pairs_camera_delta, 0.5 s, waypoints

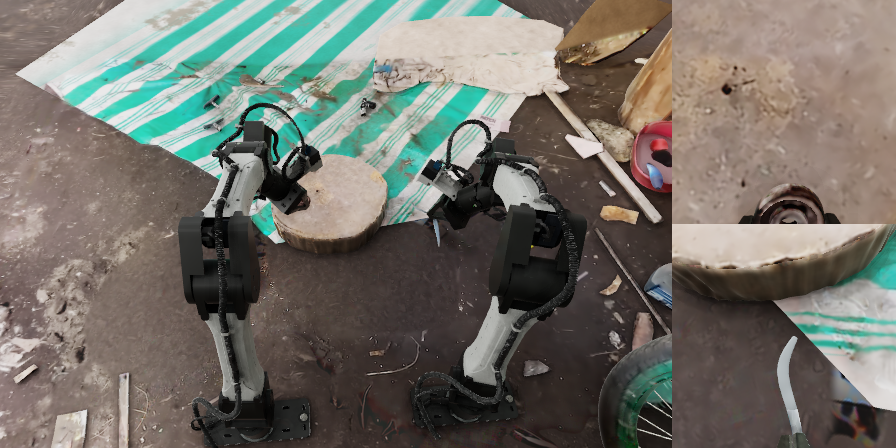R 220 -24 932, -56 24 79, 51 -65 56, 1. L -82 -53 943, 45 26 86, 64 58 -51, 31. Camera 878, -2 -55 -83

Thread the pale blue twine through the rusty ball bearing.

R: position x=-19 y=-15 z=-9 rotation rx=+1.6 ry=-4.7 rz=-1.5 grip=-1 | L: position x=+0 y=+0 z=+0 grip=-31
